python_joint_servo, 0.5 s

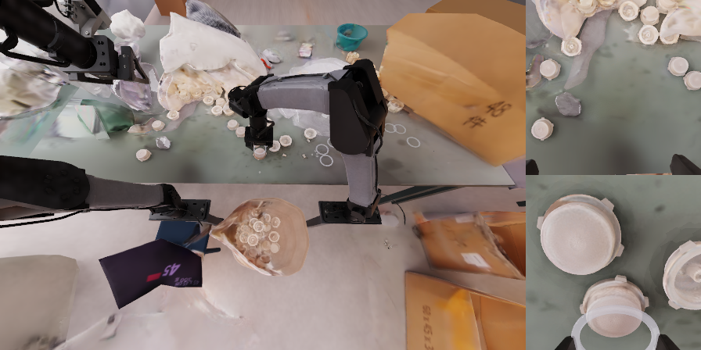R joints 52 125 100 -65 1 52, 253 21 51, 0 -1 -100, 0 -100 1, 55. L joints 13 76 98 -83 7 11, 276 356 320, 49 0 -87, 0 -100 0, 92. Camera -90 0 565, 39 1 -92, 2 -100 -1
right.servo_j([0.916, 2.178, 1.745, -1.133, 0.011, 0.914])
right.gripper.move(0.055)
left.servo_j([0.220, 1.323, 1.717, -1.452, 0.114, 0.190])
left.gripper.move(0.092)

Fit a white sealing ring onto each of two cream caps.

right.servo_j([0.926, 2.189, 1.700, -1.077, 0.011, 0.928])
right.gripper.move(0.049)
